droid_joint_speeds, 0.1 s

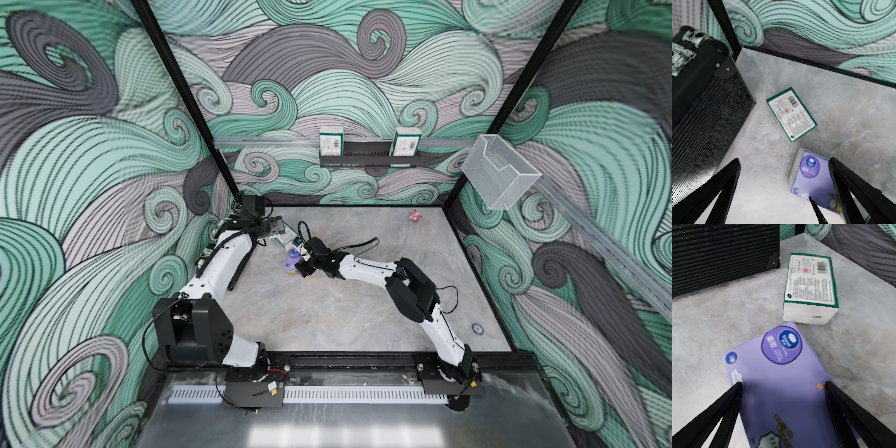R joints 54 134 99 -6 1 0, 372 194 66, 46 59 -66, 80 -60 2, 86. L joints 0 89 77 -39 -7 -15, 422 318 211, 64 10 -76, 25 -96 8, 93. Camera -58 60 802, 65 0 -76, 0 -100 0

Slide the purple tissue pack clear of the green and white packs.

[-0.04, -0.39, -0.69, 0.32, -0.03, 0.02, 0.08, -0.05, 0.67, 0.57, -0.29, -0.15, -0.46, 0.00]
